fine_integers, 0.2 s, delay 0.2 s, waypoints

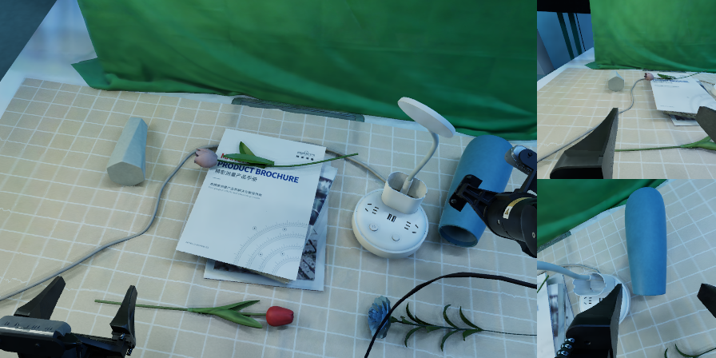R 435 -245 131, 55 -1 -84, -34 -92 -21, 99. L 181 307 160, 98 5 -21, 6 -100 4, 100. Camera 17 29 771, 54 11 -84, 20 -98 0
43487,-24532,13108,-28486,5979,-8557,9900,18054,30700,16029,-24316,-1035,-19743,9980

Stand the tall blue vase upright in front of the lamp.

43749,-24430,11783,-28797,5502,-8618,9973,18055,30699,16033,-24317,-1037,-19744,9980
